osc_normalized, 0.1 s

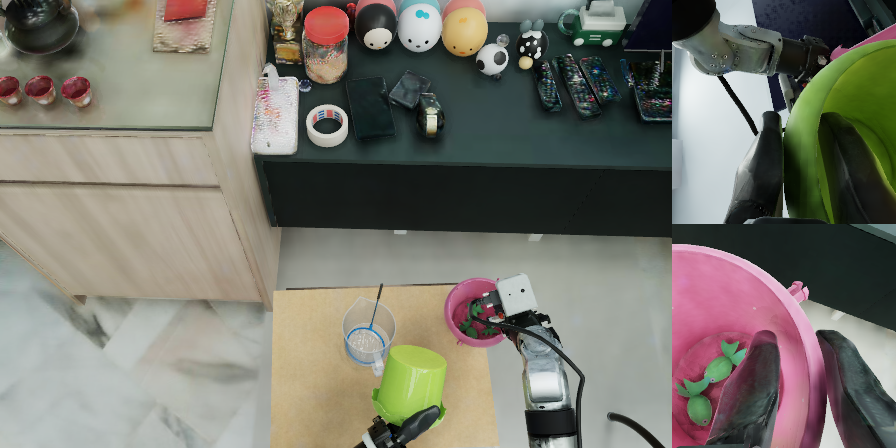R 414 -254 315, 80 5 -60, 19 -96 18, 19. L 223 -99 338, 48 -86 17, 60 18 -78, 18. Camera 59 32 1295, 46 -1 -89, -5 -100 -2

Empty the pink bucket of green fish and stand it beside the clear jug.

[-0.009, 0.023, 0.020, -0.031, -0.011, 0.028, 1.00, -0.001, 0.019, 0.032, -0.022, 0.042, -0.004, 1.00]
